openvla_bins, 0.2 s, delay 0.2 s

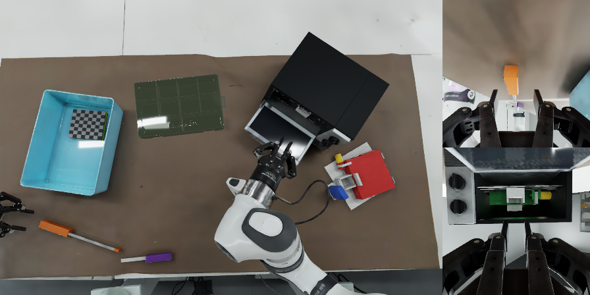R 186 -12 701, 52 -71 48, -82 -57 5, 22. L -627 234 778, 67 37 65, 33 -92 19, 51. Camera 877, 1 -14 -99

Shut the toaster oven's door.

123 132 149 127 128 128 64 128 128 128 128 128 128 147
